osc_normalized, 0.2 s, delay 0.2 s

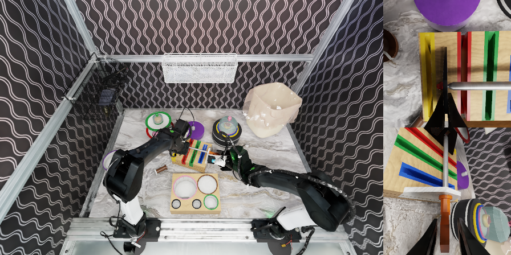R 322 -70 98, 70 49 -52, 67 -20 71, 31. L 355 122 88, 33 -11 -94, -31 -95 0, 4. Camera -130 56 870, 63 1 -77, 1 -100 -1

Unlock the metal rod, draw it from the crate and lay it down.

[0.001, -0.001, 0.002, -0.002, -0.004, 0.000, 0.34, 0.000, 0.000, 0.000, 0.000, 0.000, 0.000, 1.00]
